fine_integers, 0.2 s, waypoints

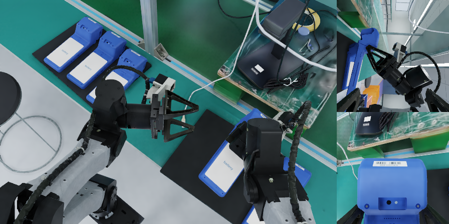R 342 19 152, 66 30 -69, 4 -93 -37, 78. L 255 148 232, 58 -82 -1, 3 1 100, 93. Camera -9 7 811, 37 29 -88, 62 -79 0
34212,1933,15236,-25917,1385,-9940,7827,25492,14821,23216,15150,5114,4547,9287

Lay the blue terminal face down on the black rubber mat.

35013,1443,10455,-28481,627,-10615,6508,25492,14821,23216,15149,5117,4543,9310
